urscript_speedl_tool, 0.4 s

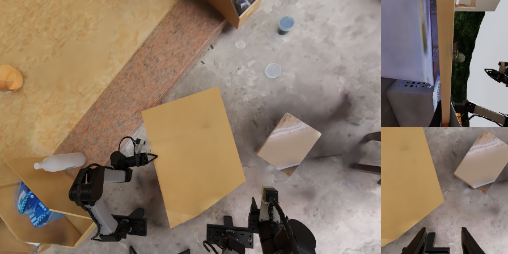R 130 602 -203, 1 90 43, 100 0 -2, 43. L -330 891 -97, 98 6 21, 5 -100 3, 6. Camera 1021, -16 99 6, 99 16 0

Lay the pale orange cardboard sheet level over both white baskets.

speedl(in_tool([0.000, 0.000, 0.000, 0.00, 0.00, 0.00]), a=5) # right
rq_move(137) # right
speedl(in_tool([-0.001, -0.028, 0.001, 0.01, 0.00, -0.01]), a=5) # left
rq_move(190) # left
